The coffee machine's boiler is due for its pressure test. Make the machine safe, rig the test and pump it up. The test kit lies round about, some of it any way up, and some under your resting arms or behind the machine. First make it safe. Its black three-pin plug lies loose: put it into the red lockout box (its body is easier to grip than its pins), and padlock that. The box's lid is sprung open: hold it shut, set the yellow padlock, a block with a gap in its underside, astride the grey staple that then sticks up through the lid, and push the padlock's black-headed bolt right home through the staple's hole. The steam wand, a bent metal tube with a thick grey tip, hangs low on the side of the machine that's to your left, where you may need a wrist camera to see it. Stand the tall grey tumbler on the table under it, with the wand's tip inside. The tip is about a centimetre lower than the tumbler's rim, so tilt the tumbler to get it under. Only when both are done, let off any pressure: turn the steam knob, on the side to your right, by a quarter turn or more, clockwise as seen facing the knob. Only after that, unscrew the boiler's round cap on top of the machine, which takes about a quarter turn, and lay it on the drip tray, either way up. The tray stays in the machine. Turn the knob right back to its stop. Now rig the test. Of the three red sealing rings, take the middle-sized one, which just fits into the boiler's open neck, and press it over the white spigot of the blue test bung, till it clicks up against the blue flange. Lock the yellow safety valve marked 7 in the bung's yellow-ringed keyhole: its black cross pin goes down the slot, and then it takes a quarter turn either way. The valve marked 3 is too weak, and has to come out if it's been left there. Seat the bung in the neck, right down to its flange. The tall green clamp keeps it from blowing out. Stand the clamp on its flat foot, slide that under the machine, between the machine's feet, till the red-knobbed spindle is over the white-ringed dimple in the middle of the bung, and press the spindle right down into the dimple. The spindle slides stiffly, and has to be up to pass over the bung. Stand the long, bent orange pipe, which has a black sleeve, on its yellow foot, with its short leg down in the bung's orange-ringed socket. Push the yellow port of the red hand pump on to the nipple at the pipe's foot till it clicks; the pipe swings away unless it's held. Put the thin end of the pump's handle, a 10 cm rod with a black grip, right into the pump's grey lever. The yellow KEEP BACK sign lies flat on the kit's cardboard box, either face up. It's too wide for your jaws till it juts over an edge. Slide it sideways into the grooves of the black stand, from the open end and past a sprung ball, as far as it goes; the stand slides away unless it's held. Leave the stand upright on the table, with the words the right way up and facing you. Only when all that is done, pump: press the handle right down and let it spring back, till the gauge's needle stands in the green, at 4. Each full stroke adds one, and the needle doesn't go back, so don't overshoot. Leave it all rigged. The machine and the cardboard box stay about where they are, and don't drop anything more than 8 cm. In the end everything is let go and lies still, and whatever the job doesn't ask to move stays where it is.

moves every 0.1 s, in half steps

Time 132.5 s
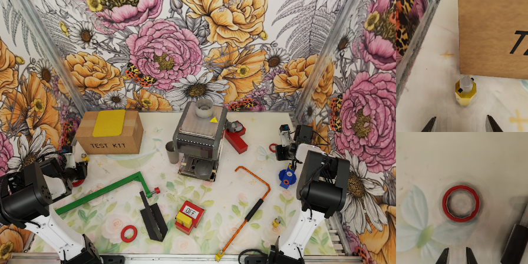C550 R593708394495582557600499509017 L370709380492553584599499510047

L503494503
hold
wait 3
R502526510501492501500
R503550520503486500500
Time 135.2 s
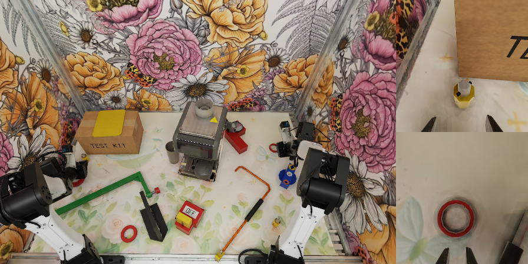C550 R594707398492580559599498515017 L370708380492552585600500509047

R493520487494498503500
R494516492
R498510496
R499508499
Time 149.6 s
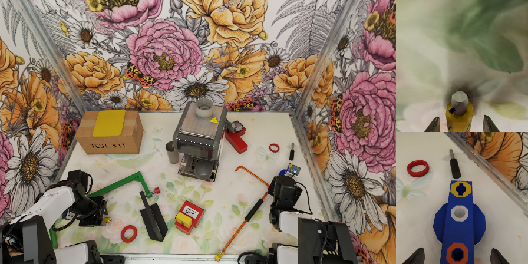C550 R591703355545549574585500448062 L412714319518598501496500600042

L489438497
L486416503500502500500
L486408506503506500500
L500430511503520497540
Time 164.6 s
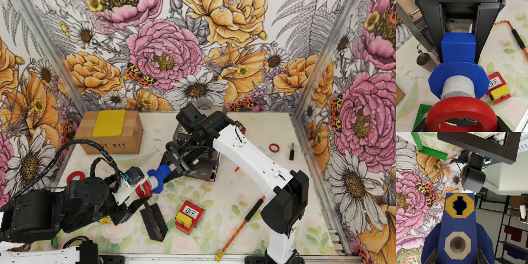C550 R473643326427553458560522423032 L463638316555558560561521424060

L499496499
L499496499
hold
hold
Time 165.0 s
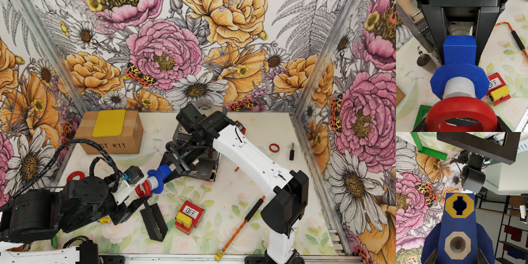C550 R473644326427553458560522423032 L463637316555558560561521424060

hold
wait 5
L500506506
L503510508499502501490
L506514511
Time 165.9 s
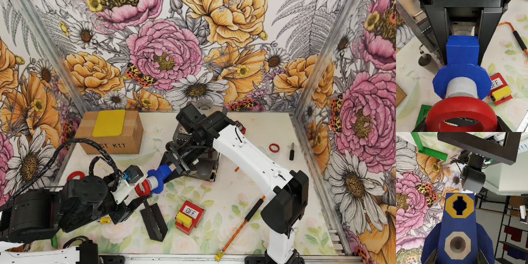C550 R473644326427553458560523423032 L463637317554558561562522425060

L509518511499504499490
L513518507497506497490
L513516504497506497490
L511510500497506497490
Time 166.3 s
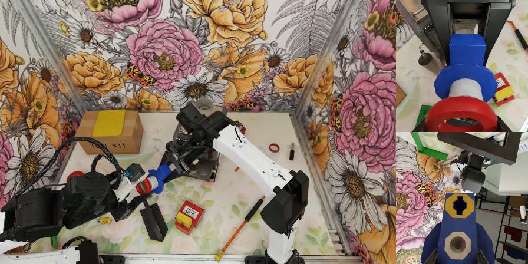C550 R473644326427553458560523424032 L463639318554558561562521424060

L510508498499506499490
L510510498
L508508500
L506508500
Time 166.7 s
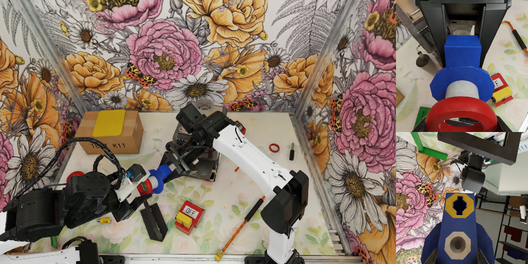C550 R473644326427553458560523424032 L464639318555558560560521423060

L503504500
hold
hold
hold
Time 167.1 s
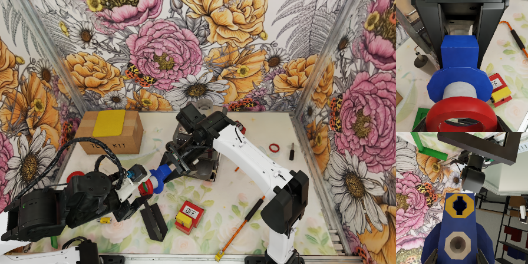C550 R473644326427553458560523424032 L465640318556558559560521423060

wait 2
L503502506
L507504510
L507504510
L510504510
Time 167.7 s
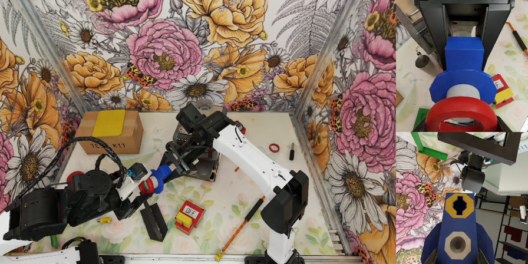C550 R473644326427553458560523424032 L465640319556558559561521423060

L513506510
L513508510
L511506505
L507502504
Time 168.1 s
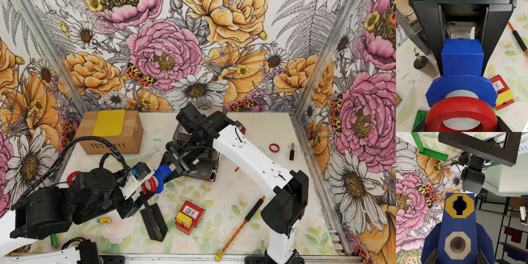C550 R473644326427554458560523424032 L466641320556558559560520423060

L506500503
L506498503
R499496499 L506498503
L506498503
L506498503
L504498501
R497496497 L503498503
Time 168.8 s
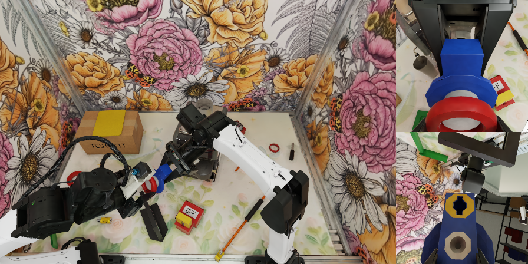C550 R473644326427554459560522423032 L466641321556559559560521423060

R497496497
R497496497
R497496497
R497496497
R497496497 L507502507
R497496497 L512506511
R497496497 L516510512
L510508510
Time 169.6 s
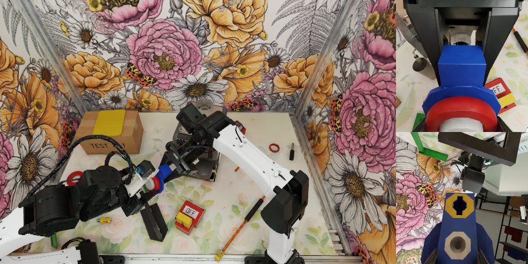C550 R473644326427554458560523423032 L469642322555559559560521423060

L507506507
L507508507
L510510510
L513510512
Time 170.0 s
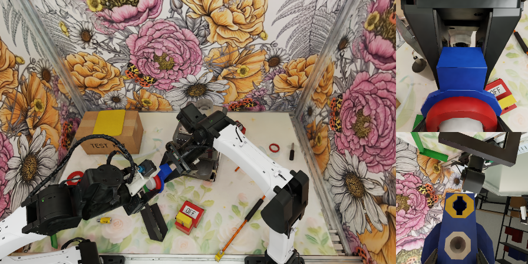C550 R473644327427554459560522423032 L469643323556558559560521423060

L513510510
R497498497 L511508508
R497496494 L510508507
R497498494 L510508507
R497496494 L510508507
R497496494 L510508507
R497496494 L510508507
R497496494 L510508507
R497496494 L510508507
R497496494 L510508507
R497496494 L510508507
R497496494 L510508507
R497496494 L510508507
R497496494 L506504503
R497496494 L501502499
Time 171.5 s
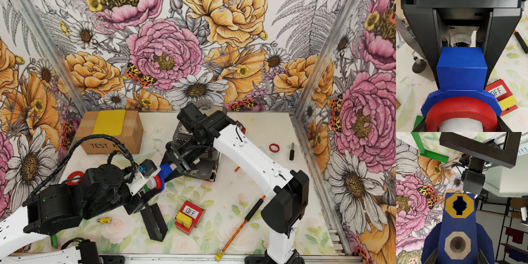C550 R474644327427554459560523423032 L469643324556558559560521423060

R497496494 L501502499499500499524
R497496494 L501502499499500499524
R497498494 L501502499500500500522
R504506510 L496506496
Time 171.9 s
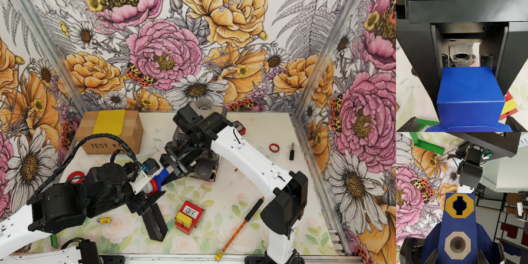C550 R471642323427551455562523425032 L471643325556558559560521423083

R510510521504506496490 L491506492
R509512520503506494490 L491506492
R509512517503506494490 L483500486
R507510513503504494490 L477494481
